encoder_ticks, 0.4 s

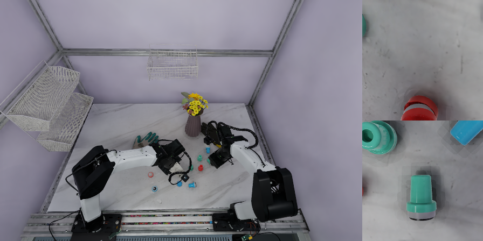R joints 9 81 51 -49 -6 -27, 260 -242 72, 17 13 -98, 59 -81 -1, 50. L joints -54 109 72 -35 -3 82, 247 -28 42, 23 -23 -95, -66 68 -32, 17. Camera -128 -52 866, 64 -1 -77, -1 -100 1
2148,2973,2628,1491,1982,1740,50,1429,3293,2872,1645,2015,2979,17

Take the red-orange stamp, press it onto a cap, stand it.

2148,2973,2628,1489,1982,1740,50,1444,3459,3126,1341,2048,2986,0
